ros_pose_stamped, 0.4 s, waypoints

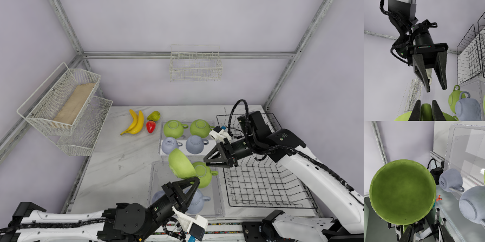R 173 -36 312, -20 91 -38, 1 -38 -92, 30. L 100 13 329, 58 -80 11, -10 -20 -97, 11. Camera -55 59 796, 64 -1 -76, -1 -100 1
right_pose: {position: {x: 0.1732, y: -0.0359, z: 0.3116}, orientation: {x: -0.827, y: -0.059, z: 0.079, w: 0.553}}
right_gripper: {position: 0.0298}
left_pose: {position: {x: 0.1001, y: 0.0131, z: 0.3293}, orientation: {x: -0.269, y: 0.611, z: -0.728, w: 0.158}}
left_gripper: {position: 0.0109}

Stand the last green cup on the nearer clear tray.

right_pose: {position: {x: 0.1692, y: -0.1131, z: 0.2944}, orientation: {x: -0.895, y: -0.033, z: -0.045, w: 0.443}}
right_gripper: {position: 0.0304}
left_pose: {position: {x: 0.1203, y: 0.0243, z: 0.3315}, orientation: {x: -0.397, y: 0.667, z: -0.619, w: 0.123}}
left_gripper: {position: 0.0002}
